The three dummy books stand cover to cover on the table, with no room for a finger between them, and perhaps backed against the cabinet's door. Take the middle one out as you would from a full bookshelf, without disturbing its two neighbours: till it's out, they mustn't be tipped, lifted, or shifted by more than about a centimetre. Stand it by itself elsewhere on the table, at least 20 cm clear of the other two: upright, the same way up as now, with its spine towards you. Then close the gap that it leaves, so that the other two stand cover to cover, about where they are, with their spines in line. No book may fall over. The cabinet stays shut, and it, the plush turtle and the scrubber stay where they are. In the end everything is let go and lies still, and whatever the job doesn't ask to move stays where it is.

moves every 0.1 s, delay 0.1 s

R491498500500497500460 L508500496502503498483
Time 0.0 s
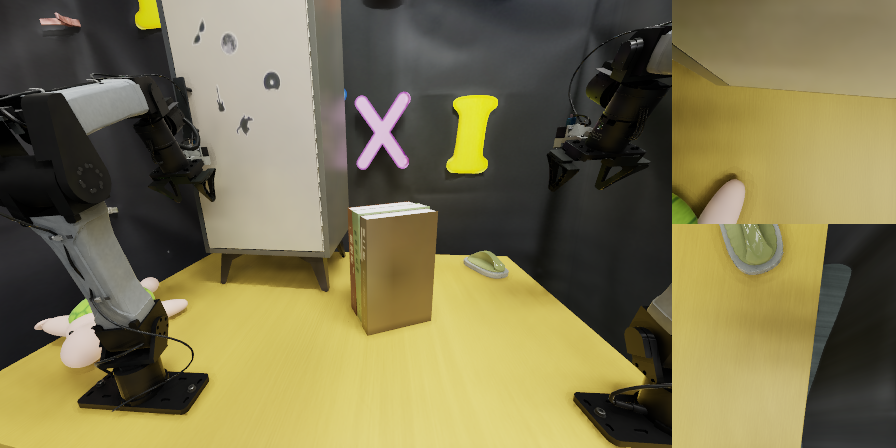C515 R628522384503589546600500493092 L409520407506588547599501486092

R482496499501494500460 L516500492505506497483
R469493499501490501460 L529499487509510494491
R460489497502488501460 L539495482513514492500
R465487497504489501460 L536493483512513492500
R465482497506490501477 L537495483511514491500
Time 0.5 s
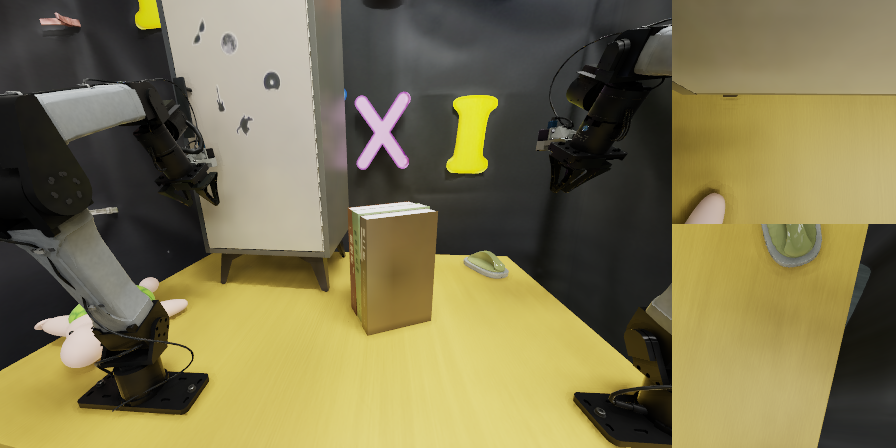C515 R618522384497590544600501505014 L416522403514584552597499476075

R462480495506489501500 L539497485511515490500
R465480496506490501500 L536499486508513490500
R465479496507490502500 L536497485508513490500
R463478495507489502500 L538497485509514489500
R467479495507490502500 L534498485508513490500
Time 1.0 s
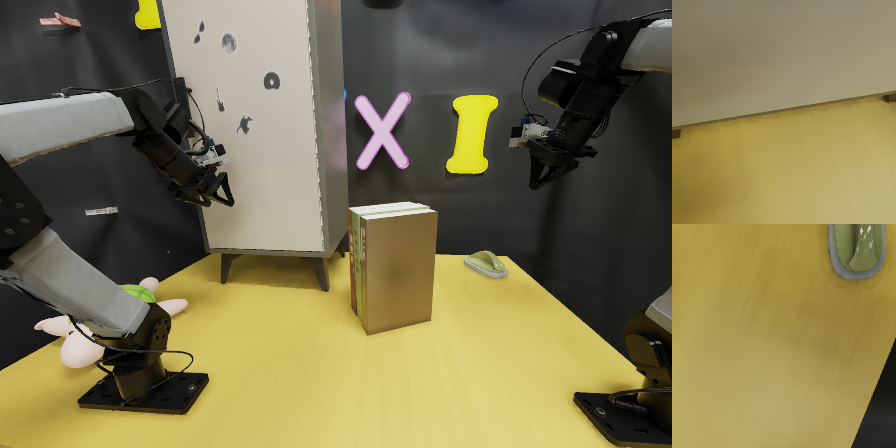C515 R603520383488589544598502521000 L429522399531575559591495459075

R466479494507489502500 L534498484507513489500
R463480494506488502500 L536498484508514489500
R466480495506490502500 L532499485506513490500
R466482496505490503500 L532499483506514490500
R463485496504489503500 L534498483507515489500
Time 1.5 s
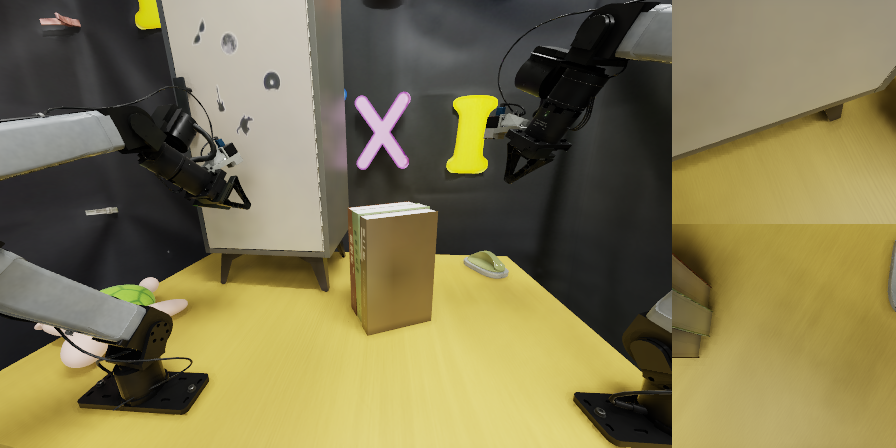C515 R588515381478586546592503539000 L442523394548563560581493442075

R466486497504490502500 L530499483506514490500
R465485497505490502500 L530499481505514490500
R462484497506490503500 L532498480506515490500
R466485498505491503500 L528499481505514491500
R465484498505491503500 L527499480505514491500
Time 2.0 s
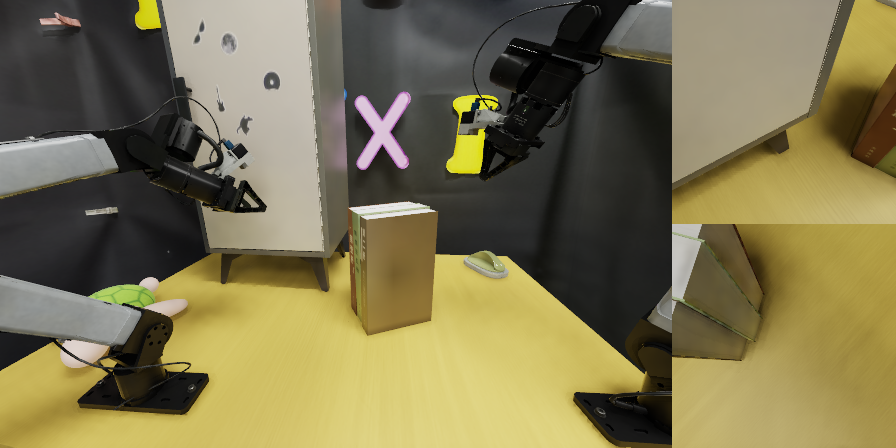C515 R573513378469585543584504554000 L454524389566551556568492427075

R462484498506490503500 L529499478506515490500
R465485497506490503500 L526499479505514491500
R464485497506490503500 L525499477505514491500
R461484496506490504500 L526498475506515490500
R464484497506491504500 L523499476505514491500
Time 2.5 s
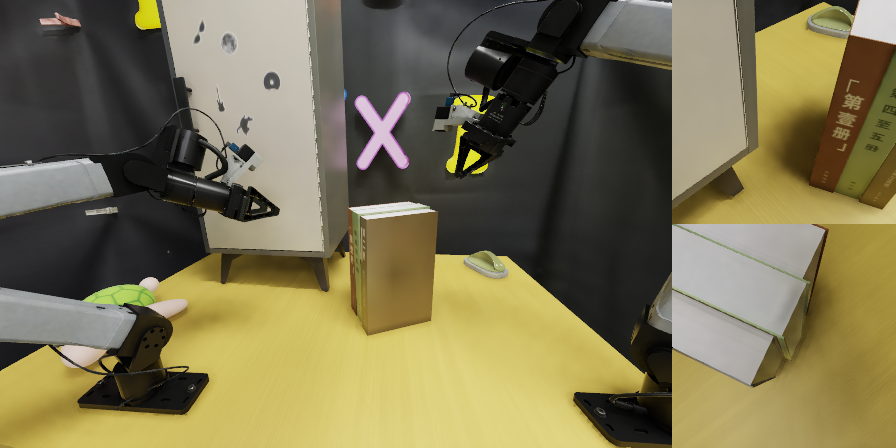C515 R558511376461583540575503566000 L464524382580537548553495415075

R468486496505492503500 L520500478504512492500
R471486497505493503500 L519499480504511493500
R473486497505493504500 L517499481503511494500
R476487498505494504500 L513499484503509495500
R481487498505496504500 L511498486502508495500
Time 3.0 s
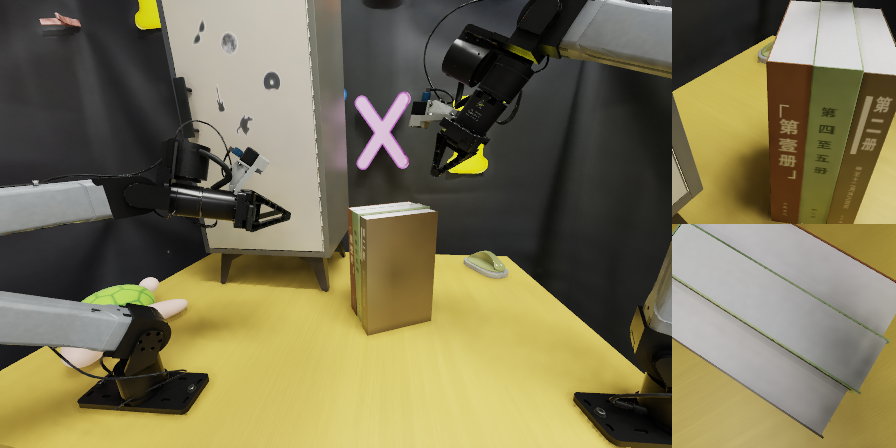C515 R547509374456581537567502575000 L472525375589526538539499408075

R483487499504496503500 L509497487502507496500
R486488499504497503500 L508497488501506496500
R487489499504497503500 L507497489501506496500
R487490498504497503500 L507497489501505496500
R487489499504497503500 L507497489501505496500
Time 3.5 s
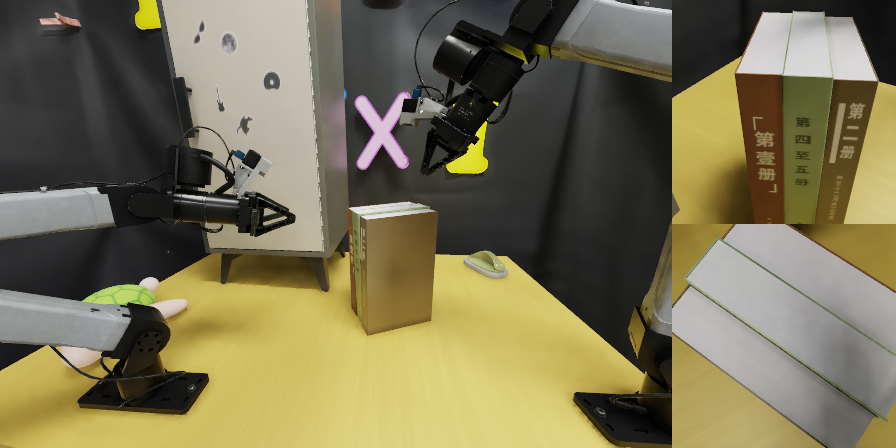C515 R542508373453580537563502578000 L475525373592521533533501406075

R487490500503497503500 L506497490501505496500
R490489501503498503500 L503497493501503497500
R492489500503498503500 L502497494500503498500
R493489500503499503500 L502496494500503498500
R494489500503499503500 L501495495500502498500
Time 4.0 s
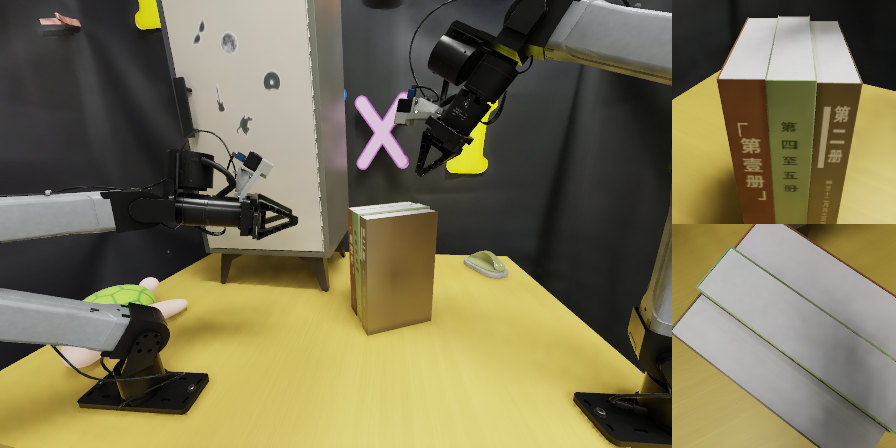C515 R539508372452580536562501579000 L477526371593520530531501405075

R495490500503499503500 L501495495500502498500
R495490500503499503500 L501495495500502498500
R496492500503499502500 L501496496
R498494500 L501497497
R499497501 L501498498
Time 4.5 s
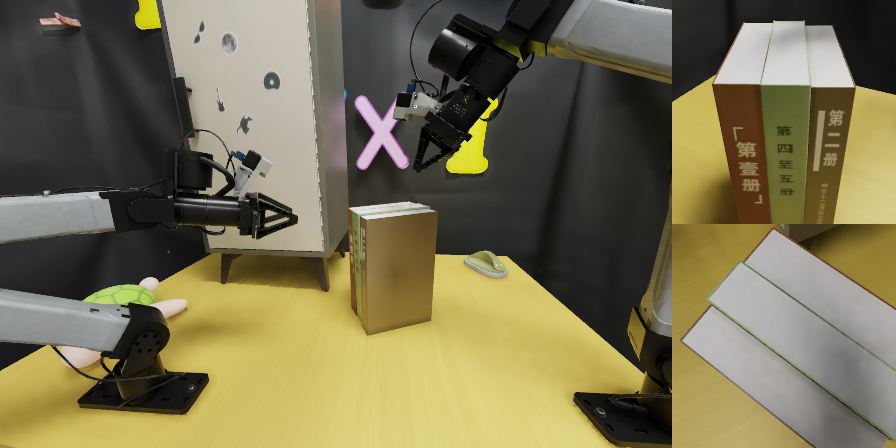C515 R538506372450578537561501579000 L477525370594518529529501404075

hold
hold
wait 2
R495503504
R489506507
R480511514499501499500
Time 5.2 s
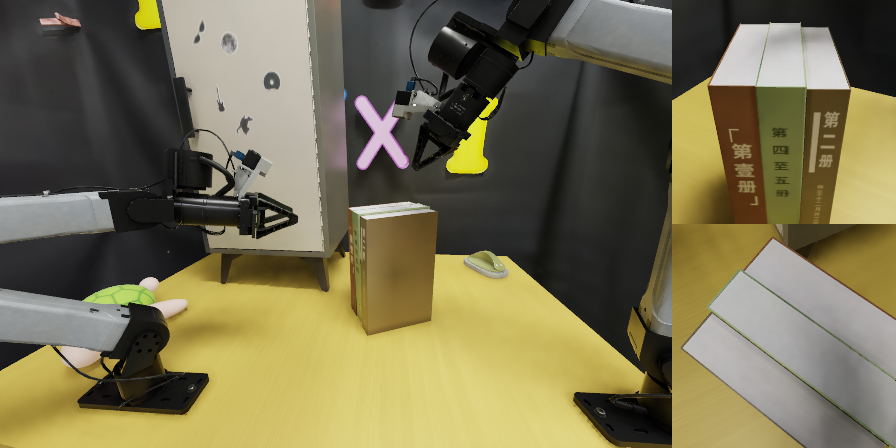C515 R537506373449577538561501579000 L477525370594518529529501404075

R475515518
R472518521
R473520520499502500500
R478524516
R485527511
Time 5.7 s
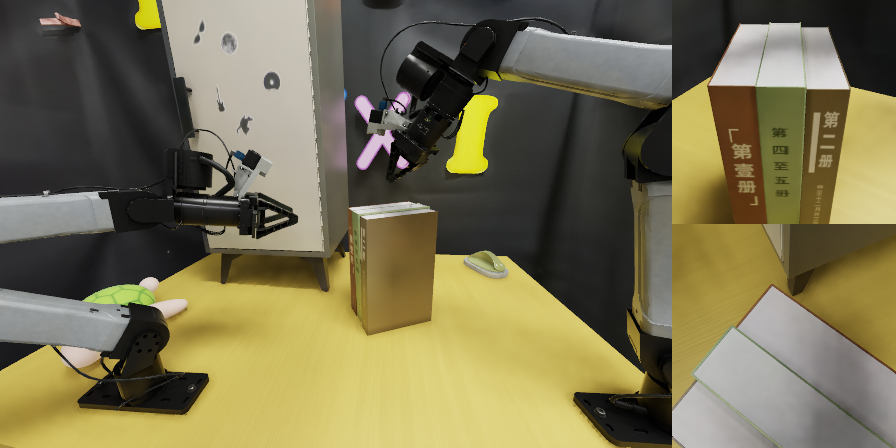C515 R525512382449577539561500579000 L477525370594518528529501404075

R494529505497503498500
R499528500496502497500
R501524498497502498500
R504522497497502498500
R506518495498502498500
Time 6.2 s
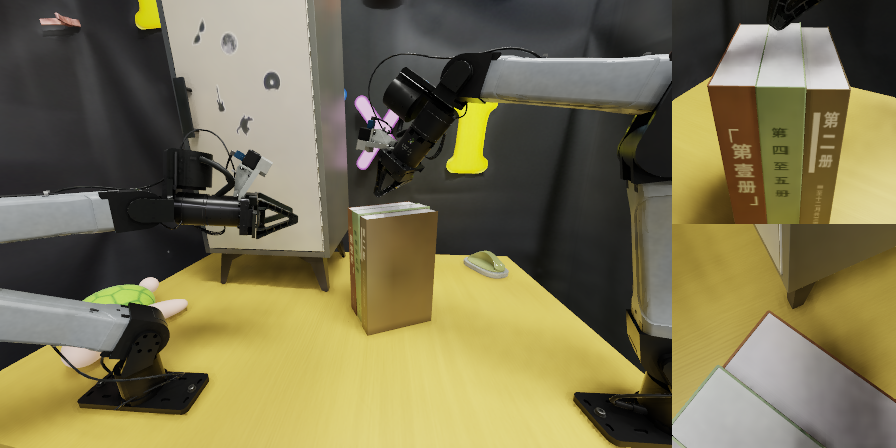C515 R521521385450577539562500579000 L477525370594518528529501404075

R507510495
R508506494
R508503494
R508502494
R508503494
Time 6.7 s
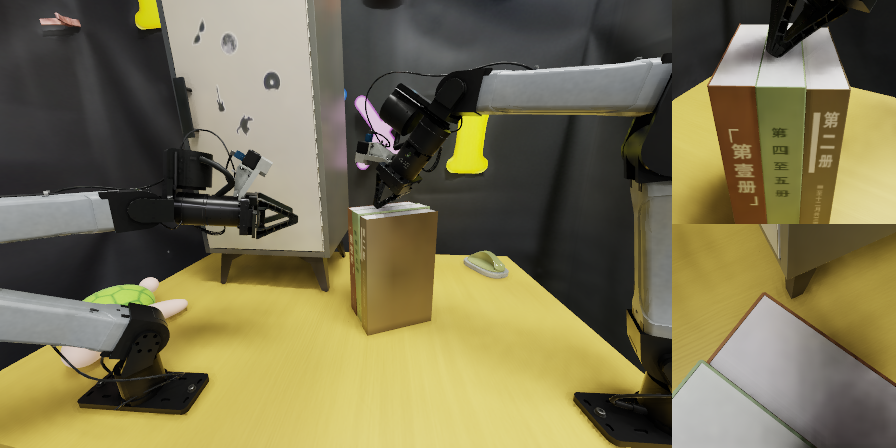C515 R520526385451578539562499578000 L477525370594518528529501404075

R508505494
R508507494
R507509495
R507511495
R507513495497501499500
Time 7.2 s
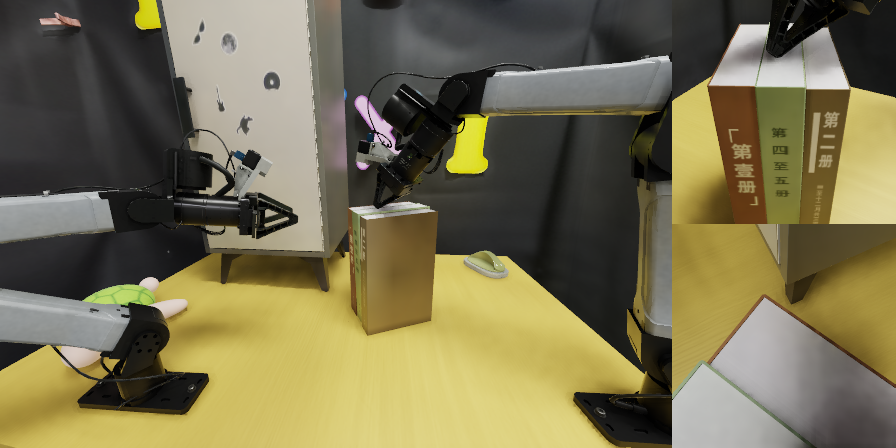C515 R520526385450576541562499578000 L477525370594518528529501404075

R507513495497501498500
R507513494496501498500
R507513494496501498500
R507513494496501498500
R507513494496501498500
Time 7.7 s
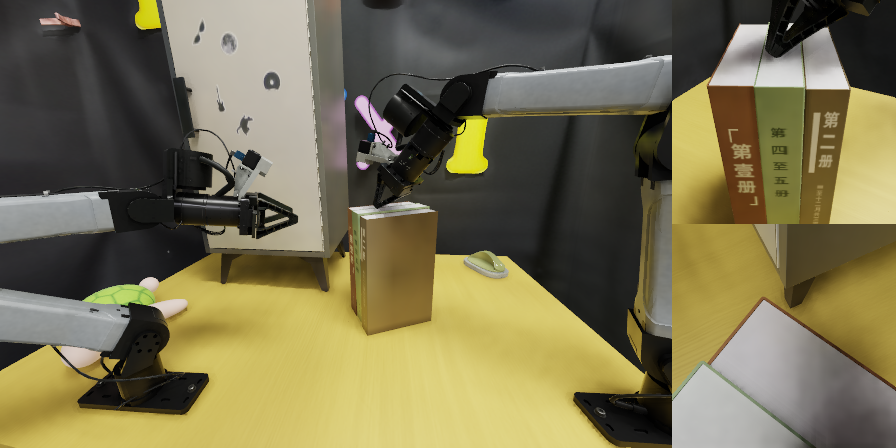C515 R520526386449575542562499578000 L477525370594518528529501404075

R507513494496501497500
R507512496496501497500
R506512497496500497500
R505512498497500497500
R504511500498500497500
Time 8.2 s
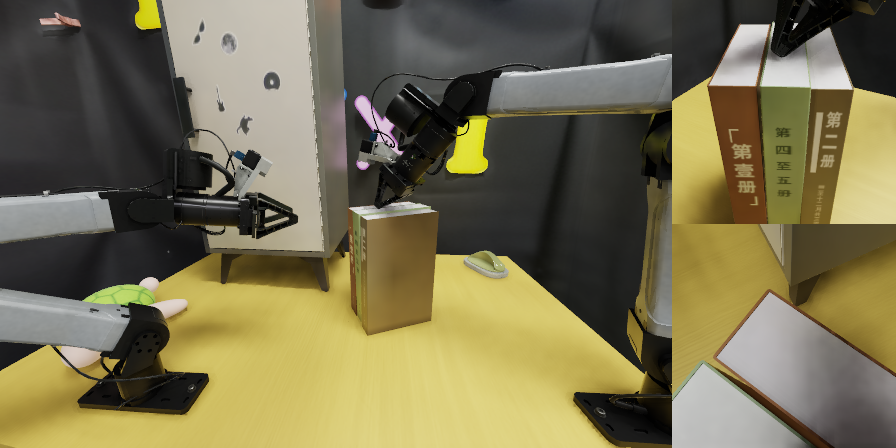C515 R521526384448575541562501578000 L477525370594518528529501404075

R503511501498501496500
R503511502498501496500
R503510502498501496500
R502510502498501496500
R502510501499501497500
R502510501498501497500
R502510501498501496500
R502510502498501496500
R502510502498501497500
R502510502498501497500
R502510501498501496500
R499509502498501497500
R496508502498501497500
R493507503498501496500
R490506504499501497500
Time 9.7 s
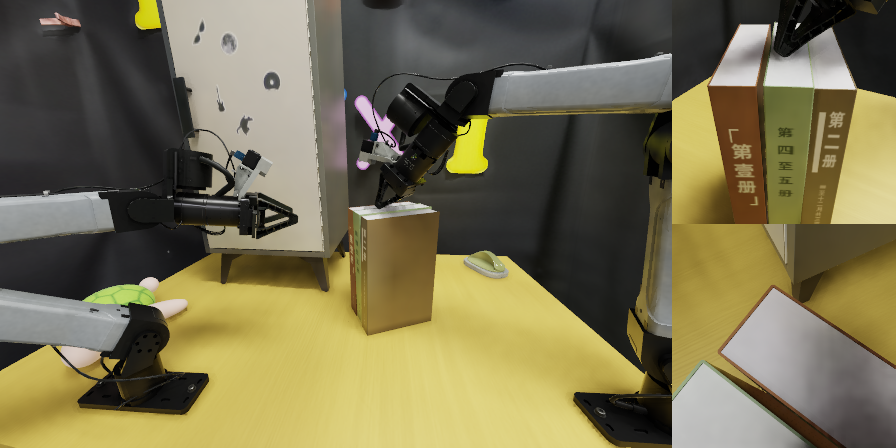C515 R521526384448575540562502578000 L477525370594518528529501404075

R486505503
R483504499
R478503495
R473503494
R470502492498498500500
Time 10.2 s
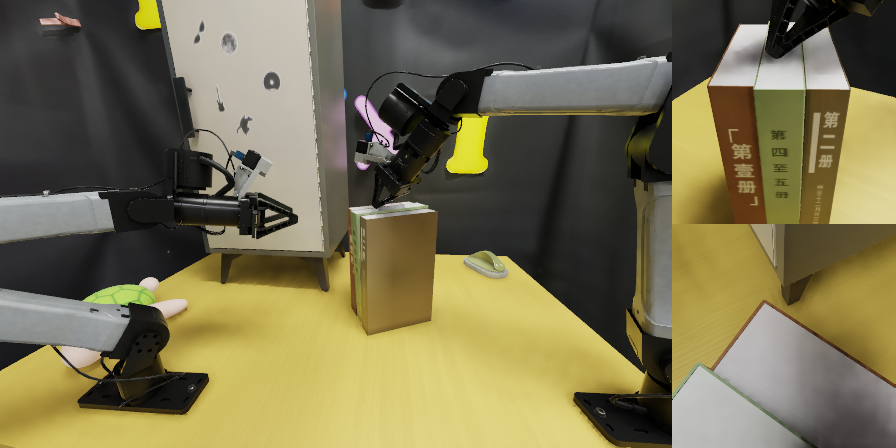C515 R519526385451576543565498576000 L477525370594518528529501404075

R469502492498498500500
R468503492498498501500
R468504492498498501500
R469505492498498501500
R470505492
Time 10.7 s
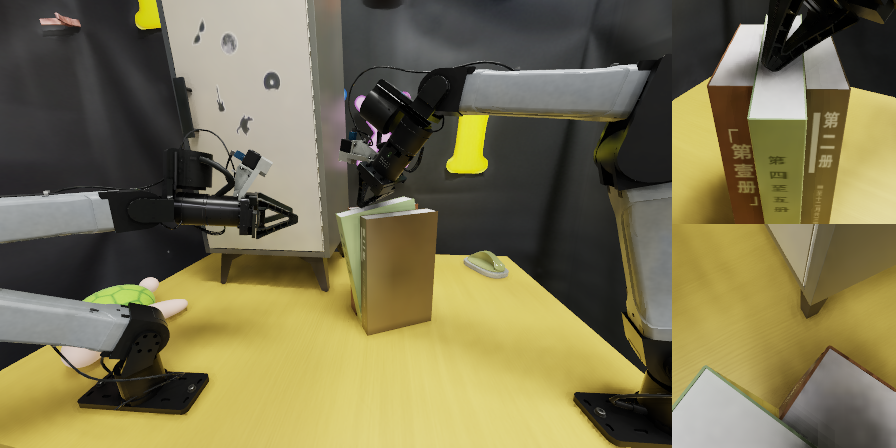C515 R510525383451576542564498577000 L477525370594518528529501404075

R476505494
R479506495
R481506496
R481506495
R483506496
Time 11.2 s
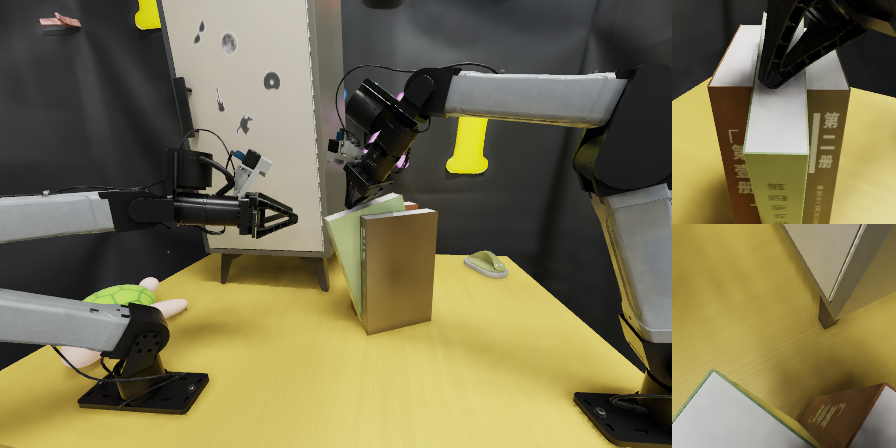C515 R504525381450576542564499577000 L477525370594518529529501404075

R484506496
R484506496
R482506496
R484506496
R487506497
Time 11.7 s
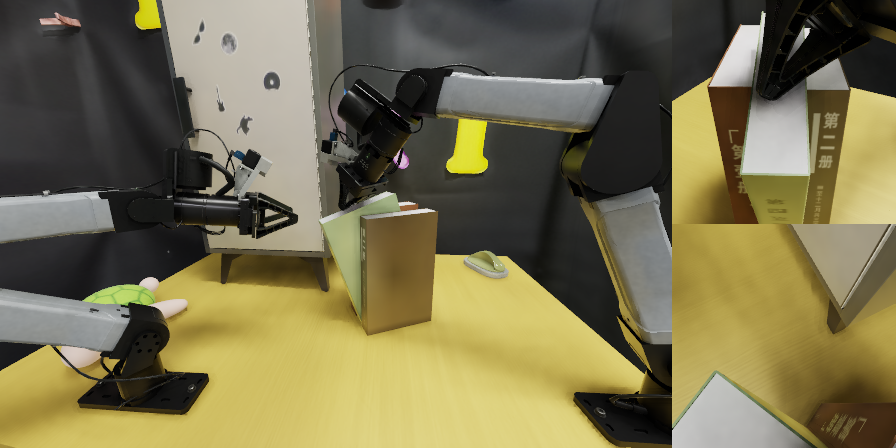C515 R501525380450576541563499577000 L477525370594518529529501404075

R491506498
R491506498
R491506498
R493506498
R496505499
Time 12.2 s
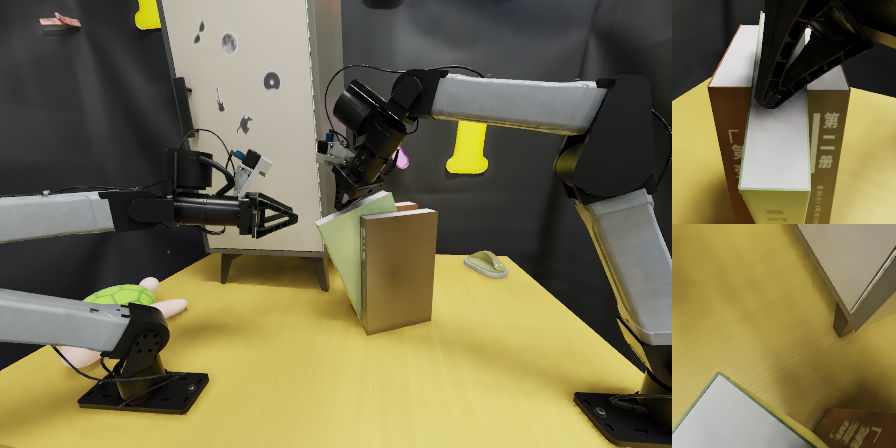C515 R499525379450576541563500578000 L477525370594518529529501404075

R498505500
R498505500
R498505500
R498505500
R498505500
R498505500
R498505500
R498505500
R499505500
R499505500
R499505500 L504507502500501501500
R499505500 L509514504
R499505500 L516528507498501504500
R498505500 L521544509496502507500
